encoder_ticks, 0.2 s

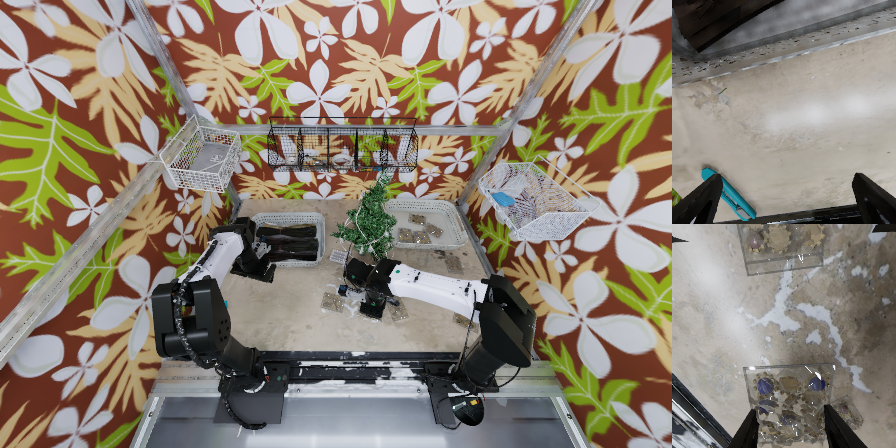R joints 53 102 71 -59 1 -18, 188 -52 65, 0 -1 -100, 95 -32 0, 47. L joints 7 94 70 -66 0 20, 285 338 98, -1 1 -100, -25 -97 0, 90. Camera -47 67 800, 63 0 -78, 0 -100 0
2654,3206,2856,1376,2058,1846,47,2130,3121,2841,1303,2048,2272,90

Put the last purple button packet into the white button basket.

2650,3194,2867,1345,2057,1837,35,2130,3121,2841,1303,2048,2272,90
